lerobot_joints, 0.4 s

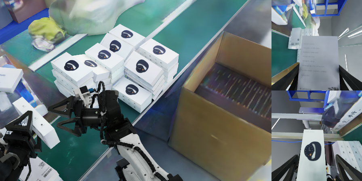R joints -21 36 19 16 -59 86, 255 -172 261, 78 62 -1, 2 -4 -100, 93. L joints -45 80 43 34 12 -88, 287 -111 273, 53 -84 -5, 1 -5 100, 79. Camera -203 -6 912, 40 -48 -78, -77 -63 -1
{"right_j1.pos": -20.9, "right_j2.pos": 36.1, "right_j3.pos": 19.0, "right_j4.pos": 15.9, "right_j5.pos": -59.3, "right_j6.pos": 86.3, "right_grip.pos": 99, "left_j1.pos": -45.3, "left_j2.pos": 79.8, "left_j3.pos": 43.5, "left_j4.pos": 33.5, "left_j5.pos": 12.3, "left_j6.pos": -88.2, "left_grip.pos": 84}

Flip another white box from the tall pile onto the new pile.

{"right_j1.pos": -29.1, "right_j2.pos": 46.6, "right_j3.pos": 30.2, "right_j4.pos": -9.1, "right_j5.pos": -60.4, "right_j6.pos": 51.1, "right_grip.pos": 100, "left_j1.pos": -45.0, "left_j2.pos": 73.5, "left_j3.pos": 50.2, "left_j4.pos": 2.5, "left_j5.pos": 7.9, "left_j6.pos": -74.7, "left_grip.pos": 73}
